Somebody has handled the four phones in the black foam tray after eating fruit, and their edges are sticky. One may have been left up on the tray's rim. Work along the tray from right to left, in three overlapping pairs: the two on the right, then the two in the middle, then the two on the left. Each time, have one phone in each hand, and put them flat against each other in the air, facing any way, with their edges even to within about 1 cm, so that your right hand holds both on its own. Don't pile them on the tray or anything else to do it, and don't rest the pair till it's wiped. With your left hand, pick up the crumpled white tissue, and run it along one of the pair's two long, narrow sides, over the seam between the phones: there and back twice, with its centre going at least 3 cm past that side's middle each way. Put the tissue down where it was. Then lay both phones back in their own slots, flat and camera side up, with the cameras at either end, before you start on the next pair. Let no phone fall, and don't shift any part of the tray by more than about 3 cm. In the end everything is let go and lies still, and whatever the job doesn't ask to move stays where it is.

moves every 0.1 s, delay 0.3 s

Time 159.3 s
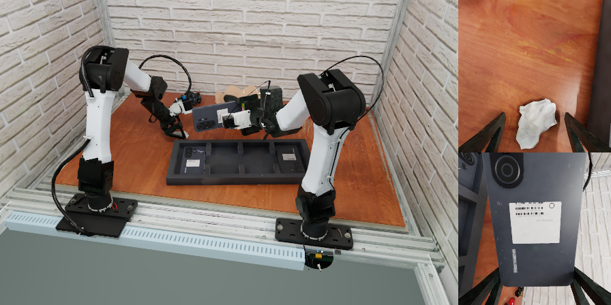C537 R507638494445528579490404527079 L455675516555582514526498404077

hold
hold
hold
L500500499499501500460
L500500499499501500460
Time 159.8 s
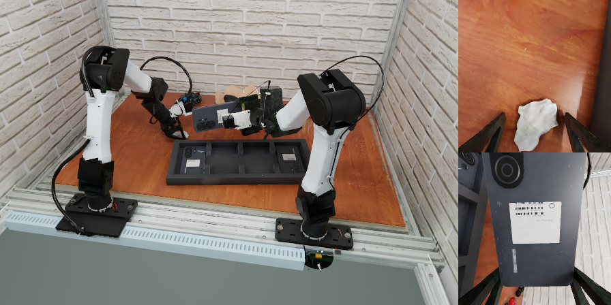C537 R507638494445528579490404528079 L455675516554583514527499404077

L500500499499501500460
L500500499499500500460
L500500500499500500460
L500500499499501500460
hold
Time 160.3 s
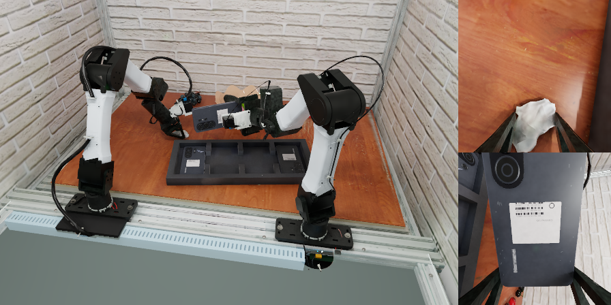C537 R507638494445528579490404528079 L455675516554583514527499404050

hold
L500499499
L500497498
L499488496498500500490
L499479494497500500490
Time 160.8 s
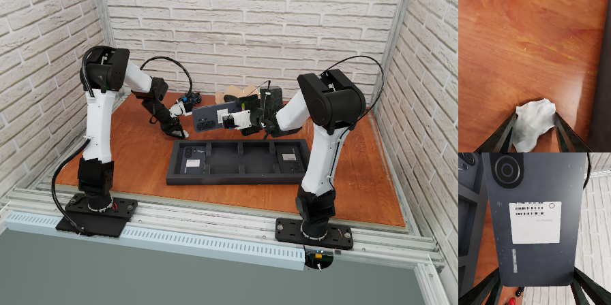C537 R507638494445528579490404528079 L455675516554583514527498404050

L502459493498496496490
L506439496501492491490
L510417490503489486490
L513404483504487481490
L513406470502487479490
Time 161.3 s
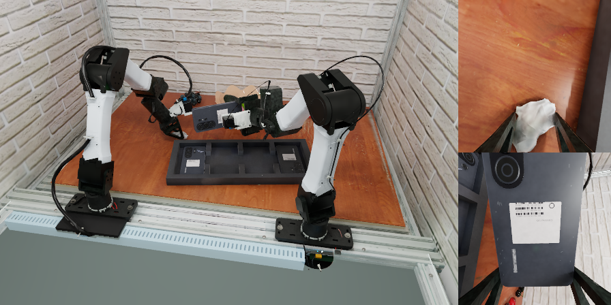C537 R507638494445528579490404528079 L454672513553584509529492405050

L511415460498488478490
L510423452496489478490
L509426449495490477490
L507430443495491477490
L506432441495492476490
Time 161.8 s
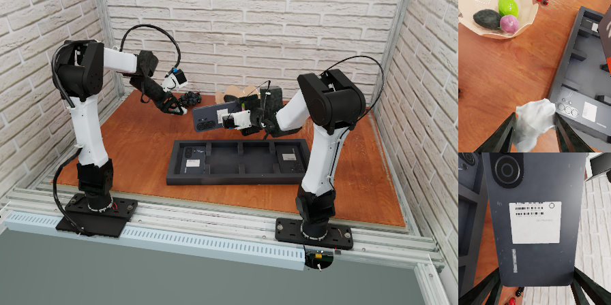C537 R507638494445528579490404528079 L457639504567571522542488410050

L512444455498494479490
L519455470502495482490
L535475491503498488490
L545488506504499491490
L551497515504501495490
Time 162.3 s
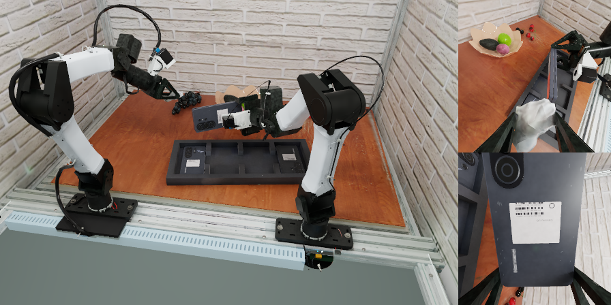C537 R507638494445528579490404528079 L460616484579555527547475415050

L551504519503501497490
L534497518505499497490
L518483517509497495490
L507471515512496493490
R499498500 L505469513512497493490
